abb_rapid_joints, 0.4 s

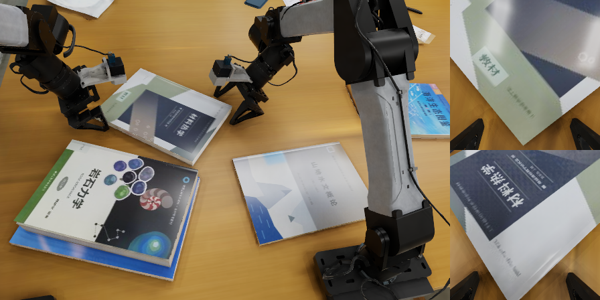R joints 10 138 102 -57 -40 -95, 415 -126 16, -15 63 -76, 97 23 0, 95. L joints -11 123 85 -40 22 63, 418 167 24, 11 -40 -91, -97 -24 -1, 95. Camera -112 28 567, 58 -18 -80, -18 -98 9
T_ROB_R: MoveAbsJ [9.7,138.2,102.4,-57.3,-40.3,-94.9], vmax, fine, tool0;
T_ROB_R: g_MoveTo 94.6;
T_ROB_L: MoveAbsJ [-10.7,123.1,84.5,-40.4,21.7,62.9], vmax, fine, tool0;
T_ROB_L: g_MoveTo 94.6;

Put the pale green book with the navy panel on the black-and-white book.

T_ROB_R: MoveAbsJ [10.2,138.5,102.8,-57.8,-39.9,-94.4], vmax, fine, tool0;
T_ROB_L: MoveAbsJ [-10.9,124.3,84.7,-40.5,21.7,63.2], vmax, fine, tool0;
